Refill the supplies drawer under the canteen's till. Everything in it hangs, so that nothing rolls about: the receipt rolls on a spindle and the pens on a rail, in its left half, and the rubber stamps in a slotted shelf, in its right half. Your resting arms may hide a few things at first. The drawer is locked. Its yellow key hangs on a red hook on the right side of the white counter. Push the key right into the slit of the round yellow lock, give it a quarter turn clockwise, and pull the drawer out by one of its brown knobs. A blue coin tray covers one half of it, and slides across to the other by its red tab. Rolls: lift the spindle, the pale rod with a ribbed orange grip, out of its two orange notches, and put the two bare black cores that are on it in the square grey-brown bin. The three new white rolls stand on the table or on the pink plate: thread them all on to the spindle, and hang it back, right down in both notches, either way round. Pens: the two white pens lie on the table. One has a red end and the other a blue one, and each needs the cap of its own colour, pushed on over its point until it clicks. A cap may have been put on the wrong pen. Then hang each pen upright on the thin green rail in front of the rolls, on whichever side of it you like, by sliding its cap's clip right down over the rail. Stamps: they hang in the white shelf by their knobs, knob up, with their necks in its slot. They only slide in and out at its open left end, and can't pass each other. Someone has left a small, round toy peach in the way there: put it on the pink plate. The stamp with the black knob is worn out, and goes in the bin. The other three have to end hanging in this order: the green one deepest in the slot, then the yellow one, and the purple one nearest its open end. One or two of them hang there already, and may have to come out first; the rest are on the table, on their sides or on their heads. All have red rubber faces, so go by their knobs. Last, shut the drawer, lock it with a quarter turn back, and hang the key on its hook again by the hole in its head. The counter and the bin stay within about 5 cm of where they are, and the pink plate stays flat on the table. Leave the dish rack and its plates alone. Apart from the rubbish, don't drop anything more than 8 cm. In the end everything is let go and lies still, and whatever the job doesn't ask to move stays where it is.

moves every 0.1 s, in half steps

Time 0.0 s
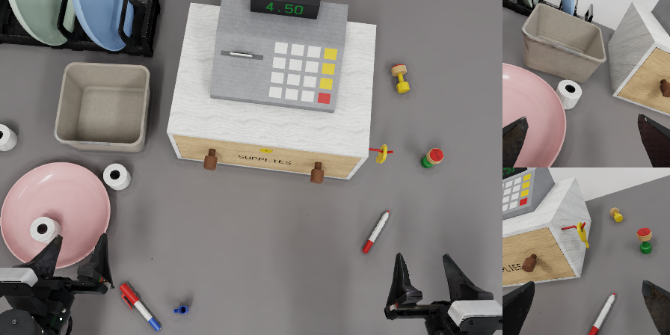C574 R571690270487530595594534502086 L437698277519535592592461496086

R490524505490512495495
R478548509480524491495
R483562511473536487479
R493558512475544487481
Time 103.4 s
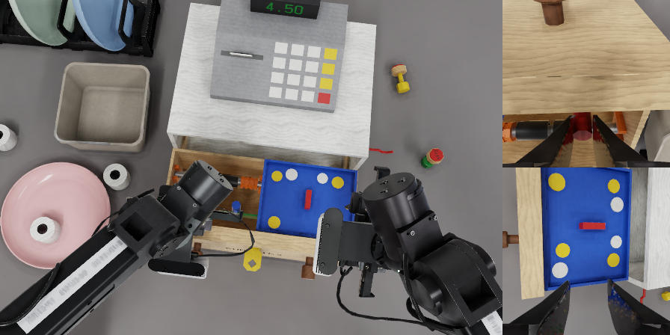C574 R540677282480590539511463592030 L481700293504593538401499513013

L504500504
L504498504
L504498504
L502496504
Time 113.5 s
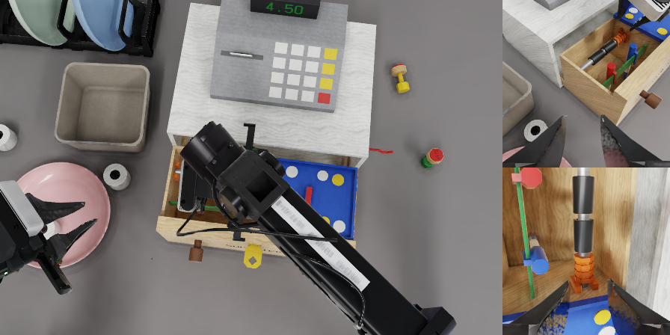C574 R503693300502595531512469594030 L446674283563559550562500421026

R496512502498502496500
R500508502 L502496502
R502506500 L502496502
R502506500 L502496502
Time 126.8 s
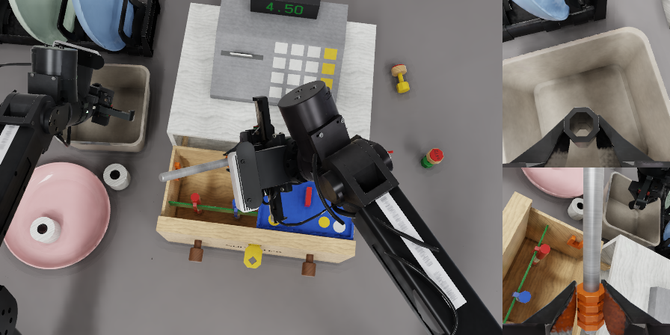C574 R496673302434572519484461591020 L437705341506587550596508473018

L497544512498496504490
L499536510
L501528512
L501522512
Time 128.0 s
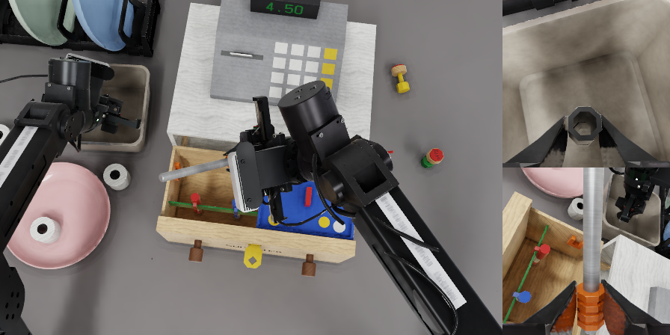C574 R496673302434572519484461591020 L436717342505588548596509474031

L500502508504498500520
L500500508
L500500508
L500500506
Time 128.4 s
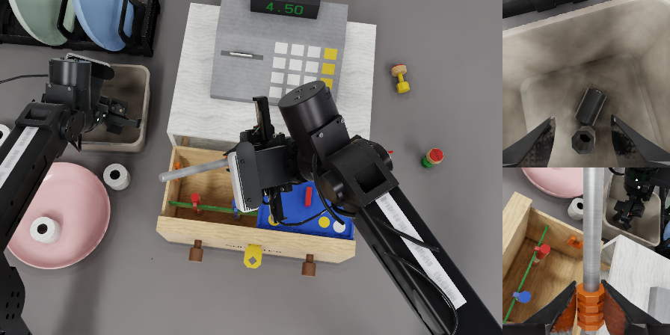C574 R496673302434572519484461591020 L436717342504587549596510474042

hold
hold
hold
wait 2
L500454498498496498500
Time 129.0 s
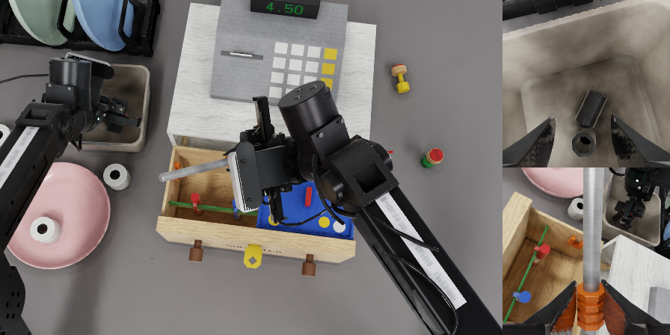C574 R496673302434572519484461591020 L436716343504587549596509475042

L500408494498492496500
L501412484495480488500
L499446474491468482500
L498484466487462479500
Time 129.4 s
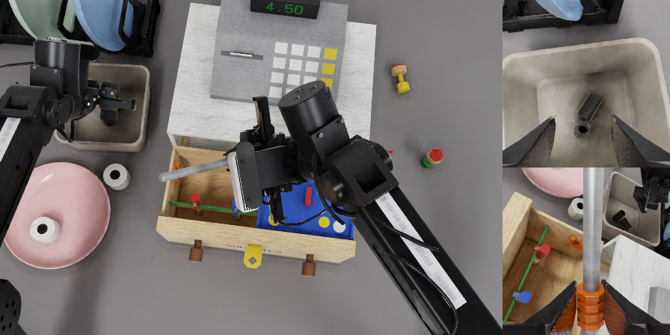C574 R496673302434572519484461591020 L436703341504588548599502488042

L498488466487460479500
L499482472491460478500
L499482472491460476500
L498486470493460476500
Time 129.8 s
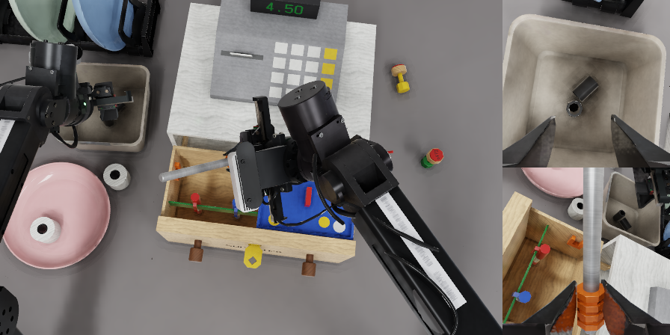C574 R496673302434572519484461591020 L436702336504590543598489514042

L498488470493460476500
L498490470491460476507
L498490470491460476507
L496492468491460478506
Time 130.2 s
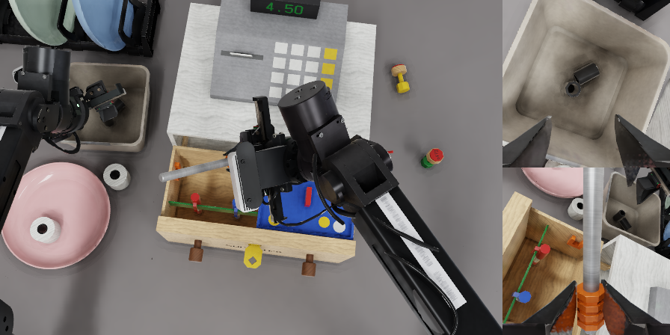C574 R496673302434572519484461591020 L436700331507592540589477538049

L498492468491460478500
L498494468491458476505
L498496468491458476500
L496498468491460478505
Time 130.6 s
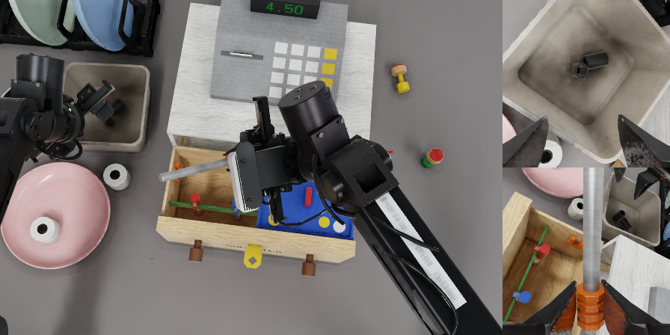C574 R496673302434572519484461591020 L436700326509593536573469561054

L496498470491460478500
L496500470491460478500
L498500470491460478500
L498502470491460478506
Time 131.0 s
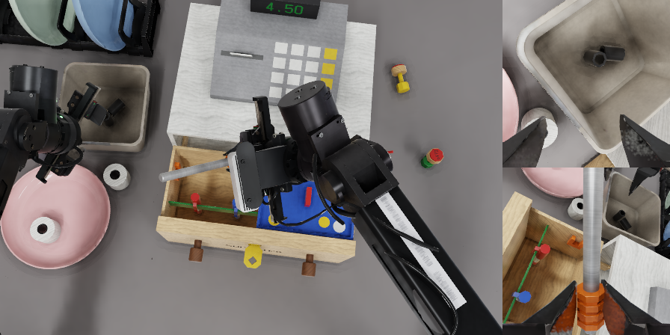C574 R496673302434572519484461591020 L436701321513593534551465579057

L498502470491460478506
L499502472491460478506
L499502474493460478500
L499504474493460478500
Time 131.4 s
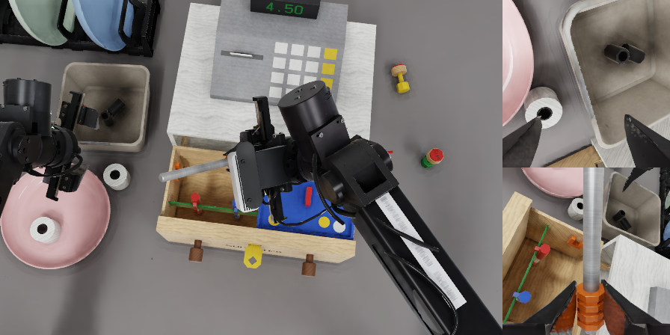C574 R496673302434572519484461591020 L436703316517593532525465590064

L499506476493460478500
L501506478493460478505
L501508478493460478505
L501508478491460478500
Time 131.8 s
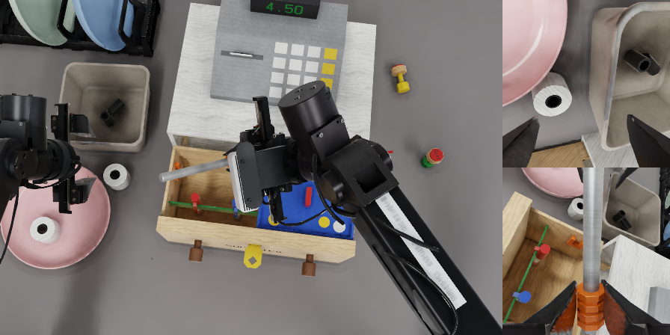C574 R496673302434572519484461591020 L436705312522592532497468595068

L499510478491458478500
L501512480493458478500
L501512482493460478500
L503512484493460476500
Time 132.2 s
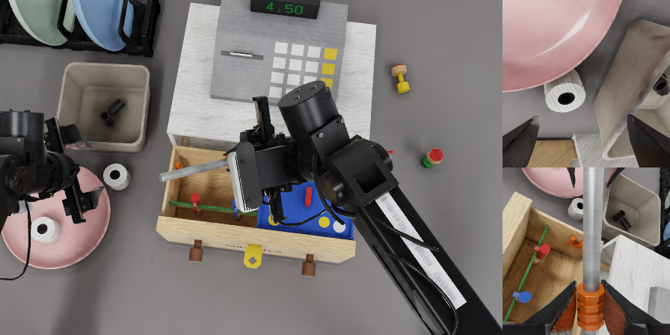C574 R496673302434572519484461591020 L437709308526591533469476592068

L503514484491460476500
L505516486491460478500
L505516488491460478500
L502506492495474486500
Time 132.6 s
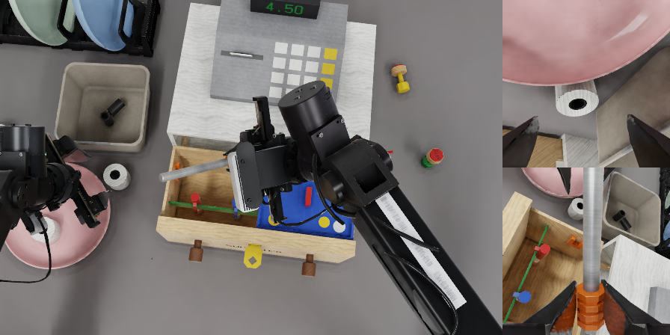C574 R496673302434572519484461591020 L438713306529589534446486583068

L502506494495476488500
L502508496495476486500
L504510494495474486500
L504510494495476486500
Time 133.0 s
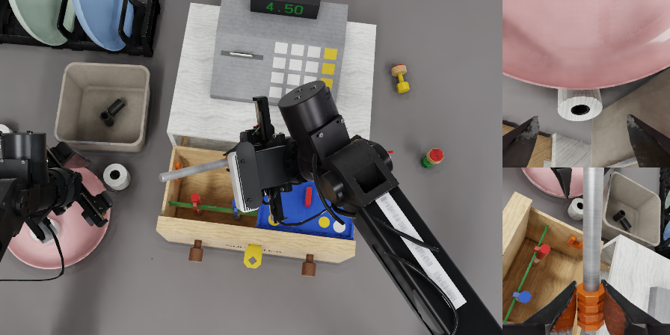C574 R496673302434572519484461591020 L439715306531588536433493574068

L504508496495476486500
L506510496493476486500
L504506496495482490500
L504502494498490494500
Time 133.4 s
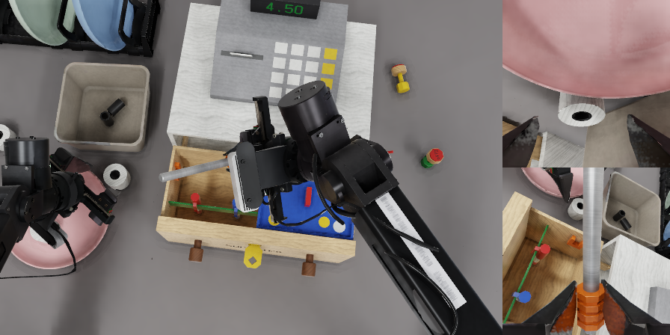C574 R496673302434572519484461591020 L439717305532587538424499565068

L502498496
L502496496
L502496496
L502496494
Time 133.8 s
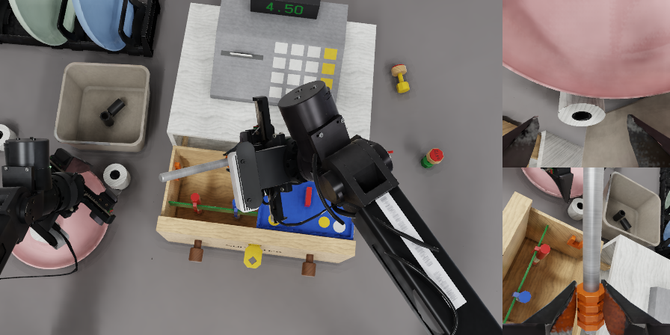C574 R496673302434572519484461591020 L439717306532586539423499564068

L502498494
L500500494
hold
hold
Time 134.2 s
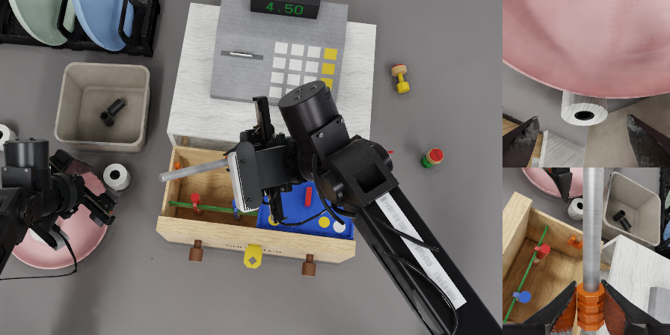C574 R496673302434572519484461591020 L440717305532587538423500564068

hold
hold
L504514508
L509526514
L511532517
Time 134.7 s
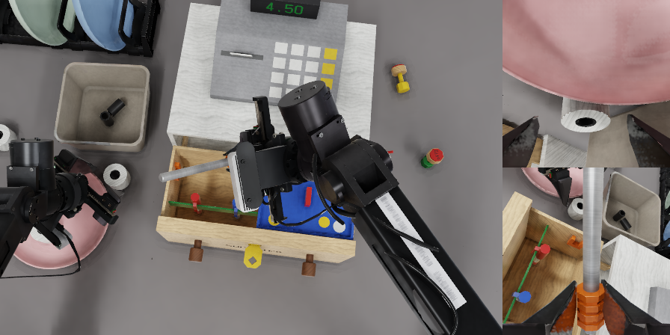C574 R496673302434572519484461591020 L441719306533587538424501565068

L507526518
L505520516
L505518512
L503518510
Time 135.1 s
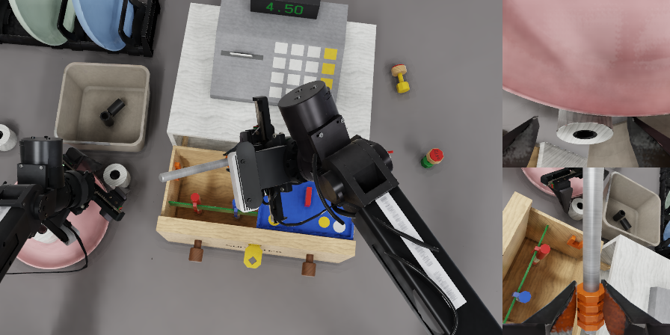C574 R496673302434572519484461591020 L442723308533586538424501565068

L503516510
L503516510
L503514510
L500510508500498500460
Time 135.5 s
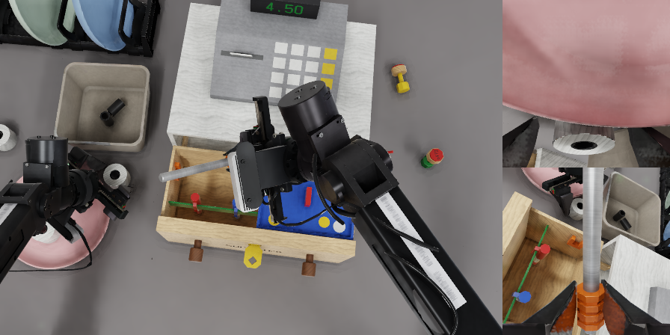C574 R496673302434572519484461591020 L443725309533586538424501565062

L500506504500498500460
L498504504500498502460
L498504502500500502460
L498502502500500502460
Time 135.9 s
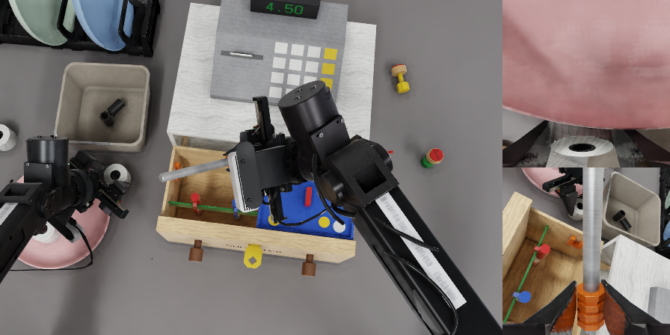C574 R496673302434572519484461591020 L443726309533586538423501564044

L500502502500500500460
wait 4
L504458496504504498490
L509412489506508496490
L525382481513518489490
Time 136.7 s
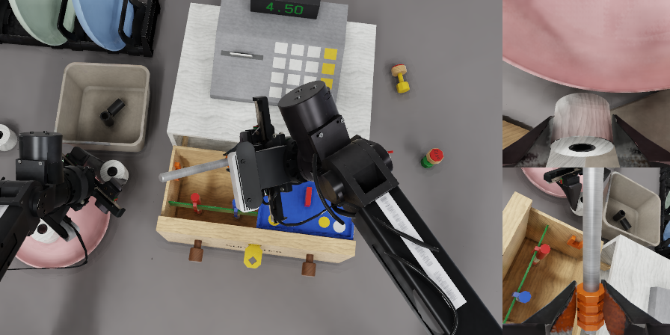C574 R496673302434572519484461591020 L444716309535585540425500566044

L536382468515528485490
L542390458515534483490
L542388460517536483490
L542386462519536483490
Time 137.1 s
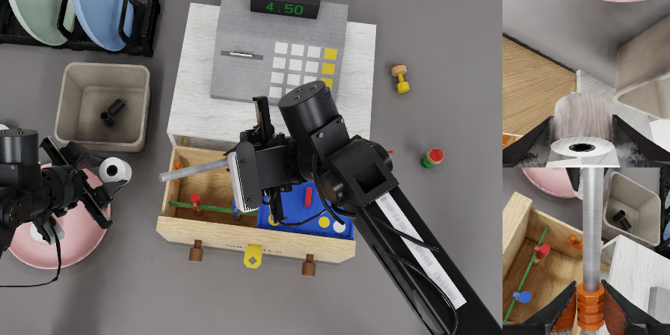C574 R496673302434572519484461591020 L451695303551576541439498579044

L542386460519536481490
L542384460519536481490
L544384458521536481490
L544384458521536481490
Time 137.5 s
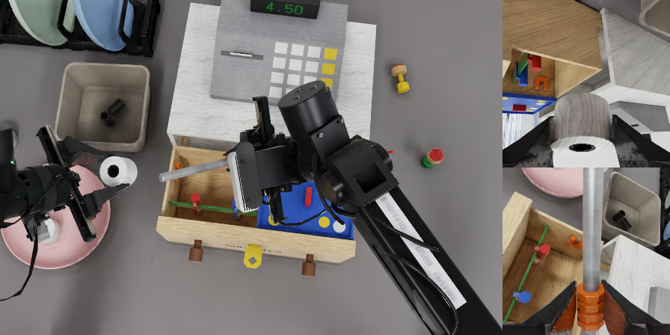C574 R496673302434572519484461591020 L458674297567565537456493590044

L546382456521536481490
L548384453521536481490
L548384451521536481490
L542422462515526485490
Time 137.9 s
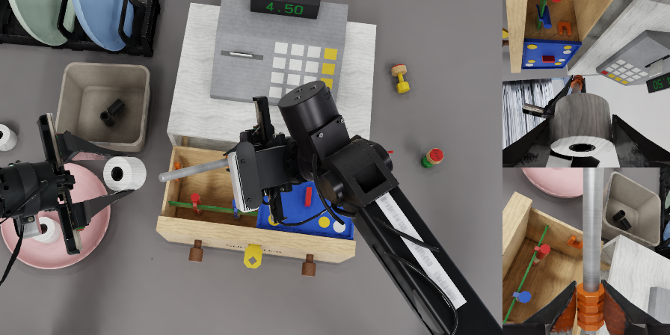C574 R496673302434572519484461591020 L465653291580553530474485595044

L535460476507518490490
L527482487504510494490
L524480491506508494490
L520480493506506494490
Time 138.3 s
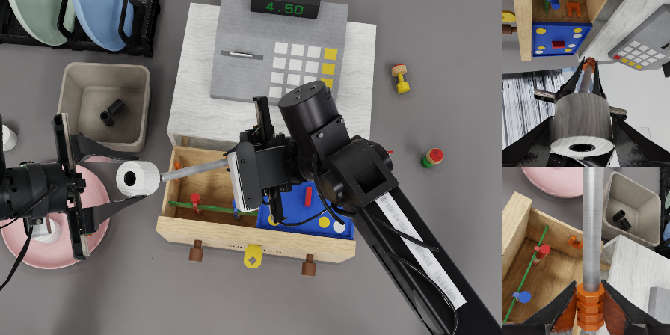C574 R496673302434572519484461591020 L470651289583550526480484597044

L518480493506506494490
L518480493506506494490
L518478493508506494490
L514480493506504494490
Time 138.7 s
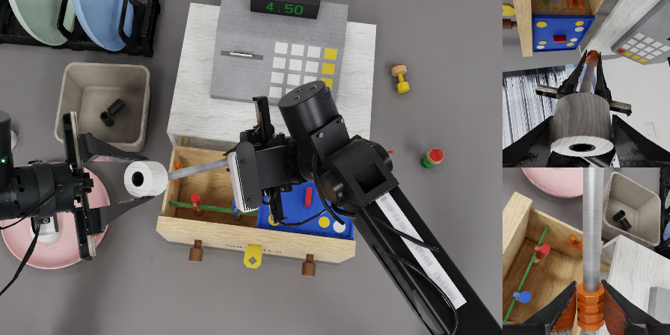C574 R496673302434572519484461591020 L473650288584549524482483597044

L508482494506504496490
L504486494504502496490
L504486494
L504488494
L504488494
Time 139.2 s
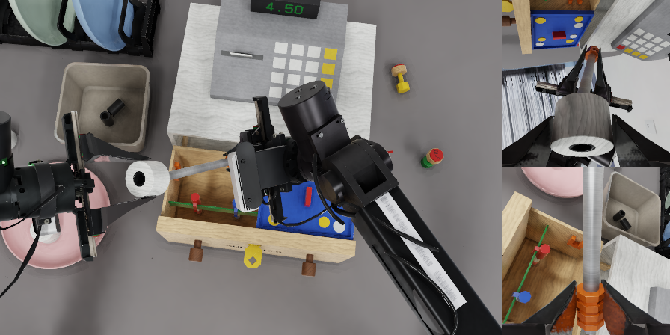C574 R496673302434572519484461591020 L473649288584548525482482597044

L502490496
L502494498
hold
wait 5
L502506504500502498490
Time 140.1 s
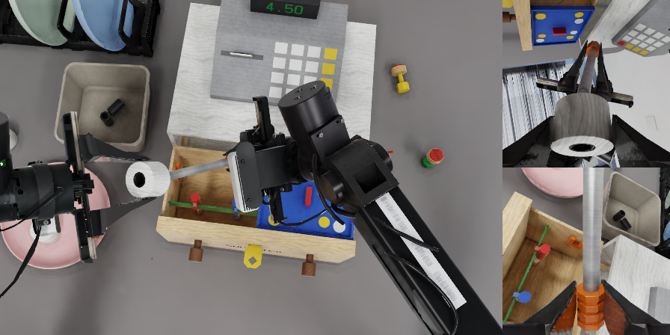C574 R496673302434572519484461591020 L474648288585546524483481597044

L506514508
L509518510
L509516510
L504514506505500490490
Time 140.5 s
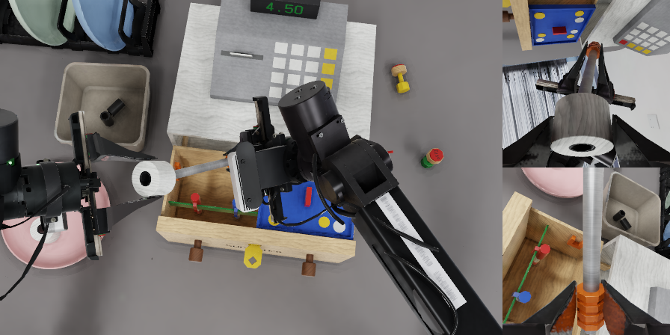C574 R496673302434572519484461591020 L475650288586544524484481597044

L498516504511500479490
L496508502511500479490
L502502502513500475490
L504502504516500467490
